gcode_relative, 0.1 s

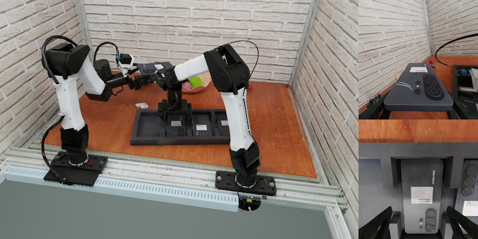R 274 -11 54, 24 5 -97, 18 -98 0, 91. L 389 146 210, 62 -78 9, -75 -62 -23, 78. Camera -601 -174 701, 80 13 -59, 16 -99 0

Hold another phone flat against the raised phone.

T1 G91 G1 X-0.1 Y0.4 Z0.3 A0.0 B0.0 C0.0 S91.1
T2 G91 G1 X0.0 Y0.0 Z0.0 A0.0 B0.0 C0.0 S37.1
